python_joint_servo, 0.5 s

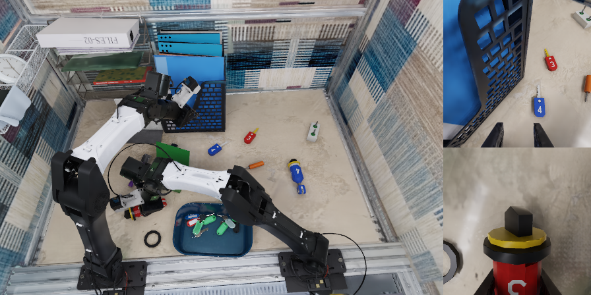R joints 65 143 127 -54 -15 -42, 195 224 40, -11 40 -91, 94 33 4, 40. L joints -24 108 99 -36 19 20, 457 48 216, 47 -57 -67, -78 -63 0, 31. Camera -148 -19 889, 56 -3 -83, -6 -100 0
right.servo_j([1.142, 2.491, 2.216, -0.942, -0.265, -0.729])
right.gripper.move(0.040)
left.servo_j([-0.410, 1.886, 1.728, -0.624, 0.337, 0.349])
left.gripper.move(0.031)

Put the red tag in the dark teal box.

right.servo_j([1.144, 2.502, 2.172, -0.939, -0.278, -0.752])
right.gripper.move(0.000)
left.gripper.move(0.032)
